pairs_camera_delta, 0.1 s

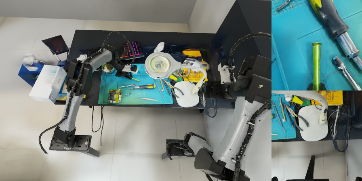R 329 0 627, 2 1 100, 100 6 -2, 93. L -34 -85 969, 60 55 58, -39 84 -39, 10. Camera 849, 1 -47 -88

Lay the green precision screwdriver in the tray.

R: position x=+0 y=+0 z=+0 | L: position x=+23 y=-31 z=-19 rotation rx=+4.9 ry=+0.6 rz=-4.1 grip=-4
